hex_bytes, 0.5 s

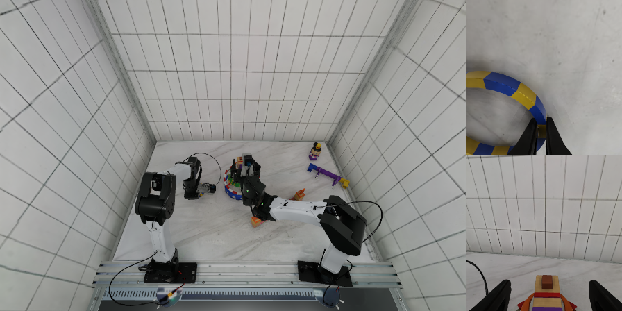R 45 625 500, -11 -1 99, 99 1 11, 73. L -196 878 466, 0 100 0, 5 0 -100, 7. Camera 893, 0 76 65, 100 0 0

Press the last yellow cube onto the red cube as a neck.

80180180780080080035A7F78057027FB7F17E3929
